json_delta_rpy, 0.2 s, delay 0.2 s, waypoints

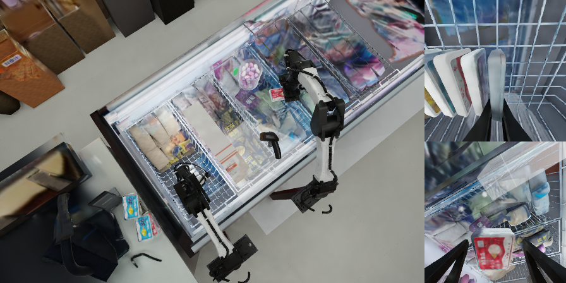R 429 -424 425, 0 0 -100, -90 43 0, 87. L 359 199 141, 0 1 -100, -100 0 0, 15. Camera 229 166 1620, 18 -14 -97, -60 -80 0

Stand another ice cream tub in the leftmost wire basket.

{"right": {"position": {"x": 0.2, "y": 0.2, "z": -0.1}, "rotation": {"roll": 0.0, "pitch": -0.6, "yaw": 0.0}, "grip": 0.69}, "left": {"position": {"x": -0.7, "y": 0.5, "z": 0.8}, "rotation": {"roll": 0.0, "pitch": 0.4, "yaw": -0.1}, "grip": 0.25}}
